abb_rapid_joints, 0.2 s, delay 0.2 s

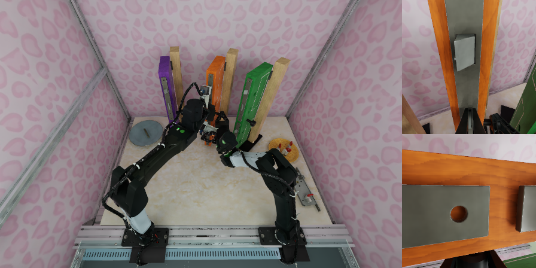R joints 37 120 72 67 39 -108, 507 -54 272, 97 -5 25, -24 11 96, 30. L joints -35 98 92 0 -13 -1, 471 19 391, 92 -38 -11, -38 -93 -1, 4. Camera -111 59 883, 63 0 -78, -1 -100 0
T_ROB_R: MoveAbsJ [37.2,119.7,71.7,67.1,38.6,-107.7], vmax, fine, tool0;
T_ROB_R: g_MoveTo 29.9;
T_ROB_L: MoveAbsJ [-35.0,97.9,92.3,0.5,-12.7,-1.0], vmax, fine, tool0;
T_ROB_L: g_MoveTo 4.3;

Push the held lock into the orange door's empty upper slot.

T_ROB_R: g_MoveTo 0.0;
T_ROB_L: MoveAbsJ [-34.3,99.9,93.8,2.1,-11.9,-0.8], vmax, fine, tool0;
T_ROB_L: g_MoveTo 5.3;
